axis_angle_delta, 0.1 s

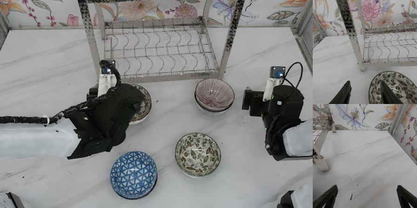R 367 -326 80, 92 -17 -35, -15 -99 8, 93. L 325 117 156, 93 17 -33, 13 -98 -13, 47. Camera -123 -3 708, 58 -1 -81, -1 -100 0

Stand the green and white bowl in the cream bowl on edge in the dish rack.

left position: -0.7 -2.4 -0.3; rotation: 0.12 0.26 0.96 7.8; gripper: 4.1
